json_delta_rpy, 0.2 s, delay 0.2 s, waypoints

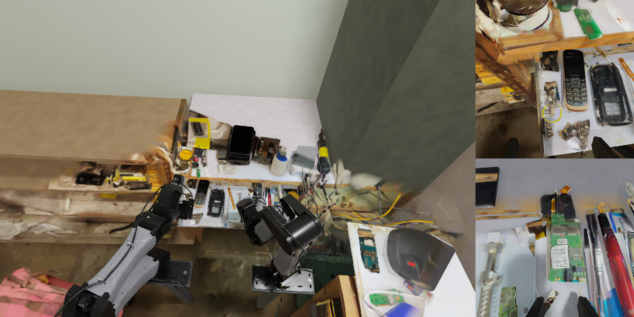R 272 -114 22, 74 -8 -67, -8 -100 3, 31. L 229 164 131, 66 -7 -75, -11 -99 0, 70. Camera -174 -40 1029, 56 1 -83, 6 -100 3

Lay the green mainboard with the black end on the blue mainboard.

{"right": {"position": {"x": 9.8, "y": 4.6, "z": 5.4}, "rotation": {"roll": 0.9, "pitch": -1.5, "yaw": -0.1}}, "left": {"position": {"x": 0.0, "y": -0.3, "z": -0.2}, "rotation": {"roll": 0.2, "pitch": 0.1, "yaw": -0.2}}}
